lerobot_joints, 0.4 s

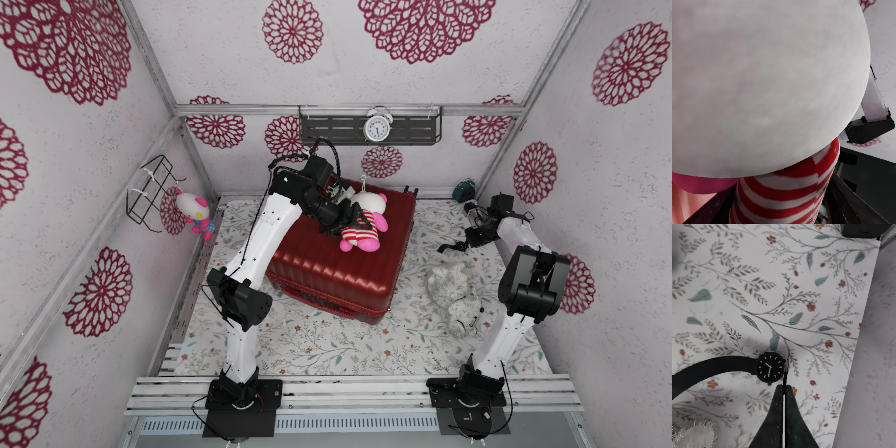R joints -18 117 91 -39 -7 -33, 465 -436 87, 44 -2 -90, 24 -96 14, 3. L joints -28 116 135 -82 45 -26, 323 -6 318, -5 -77 -64, -21 -61 76, 68. Camera -125 59 894, 63 -1 -77, -1 -100 0
{"right_j1.pos": -18.2, "right_j2.pos": 117.2, "right_j3.pos": 91.0, "right_j4.pos": -39.4, "right_j5.pos": -6.6, "right_j6.pos": -32.5, "right_grip.pos": 4, "left_j1.pos": -27.6, "left_j2.pos": 116.2, "left_j3.pos": 134.5, "left_j4.pos": -82.1, "left_j5.pos": 45.0, "left_j6.pos": -25.9, "left_grip.pos": 74}

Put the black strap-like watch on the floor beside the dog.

{"right_j1.pos": -18.3, "right_j2.pos": 117.8, "right_j3.pos": 89.6, "right_j4.pos": -40.7, "right_j5.pos": -6.4, "right_j6.pos": -32.7, "right_grip.pos": 1, "left_j1.pos": -27.4, "left_j2.pos": 116.4, "left_j3.pos": 133.7, "left_j4.pos": -82.7, "left_j5.pos": 46.3, "left_j6.pos": -25.6, "left_grip.pos": 31}
